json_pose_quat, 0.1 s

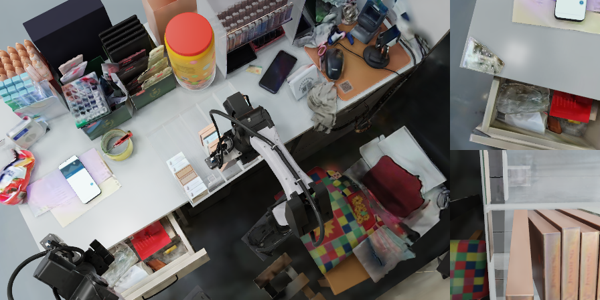R 225 -233 147, 10 21 -97, 98 -21 5, 12. L 276 245 298, 47 -2 -88, -1 -100 1, 92. Camera 3 46 1442, 19 -20 -96, -72 -70 1
{"right": {"position": [0.225, -0.233, 0.147], "rotation": [0.051, -0.769, -0.628, -0.105], "gripper": 0.012}, "left": {"position": [0.276, 0.245, 0.298], "rotation": [0.008, 0.970, -0.005, 0.242], "gripper": 0.092}}

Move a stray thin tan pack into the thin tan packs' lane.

{"right": {"position": [0.217, -0.228, 0.135], "rotation": [0.063, -0.772, -0.624, -0.105], "gripper": 0.000}}
